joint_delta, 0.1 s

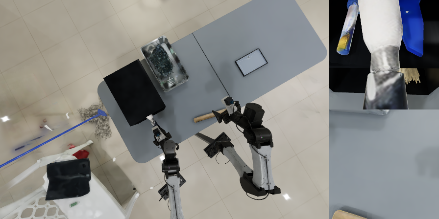R joints -34 64 68 -60 -18 -23, 258 -347 254, 62 -6 -78, -11 -99 -1, 94. L joints -36 91 66 -10 -21 -14, 409 11 206, 82 -15 -55, -18 -98 -1, 26. Camera 439 -65 960, 3 -4 -100, -66 -75 1

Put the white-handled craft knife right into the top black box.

R500500500500500500501 L526585552548533516474
